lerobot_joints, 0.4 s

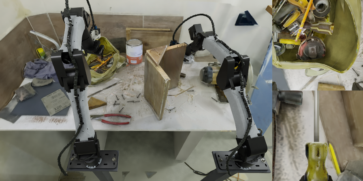R joints 12 152 147 -55 -21 -60, 591 -119 84, 38 46 -80, 92 -27 28, 24. L joints 7 125 135 -86 5 22, 459 351 201, 24 -7 -97, -27 -96 0, 86. Camera -215 119 724, 64 2 -77, 1 -100 -1
{"right_j1.pos": 12.3, "right_j2.pos": 151.5, "right_j3.pos": 146.6, "right_j4.pos": -54.8, "right_j5.pos": -21.4, "right_j6.pos": -60.5, "right_grip.pos": 25, "left_j1.pos": 7.0, "left_j2.pos": 125.5, "left_j3.pos": 135.4, "left_j4.pos": -86.4, "left_j5.pos": 5.4, "left_j6.pos": 21.9, "left_grip.pos": 92}

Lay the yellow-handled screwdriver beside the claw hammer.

{"right_j1.pos": 13.4, "right_j2.pos": 158.6, "right_j3.pos": 149.7, "right_j4.pos": -46.9, "right_j5.pos": -20.9, "right_j6.pos": -62.9, "right_grip.pos": 0, "left_j1.pos": 7.0, "left_j2.pos": 125.5, "left_j3.pos": 135.4, "left_j4.pos": -86.4, "left_j5.pos": 5.4, "left_j6.pos": 21.9, "left_grip.pos": 92}
